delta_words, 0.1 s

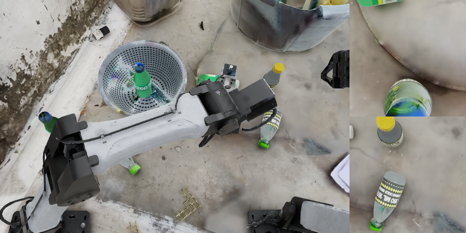R 346 438 294, -1 90 44, 100 1 0, 59. L 116 595 283, 11 86 49, 97 1 -25, 52. Camera 742, 1 91 41, 100 -1 0

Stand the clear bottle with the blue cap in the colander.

R down 1 away 1 tipaway 0 open 1 L right 5 down 9 away 8 tipright 1
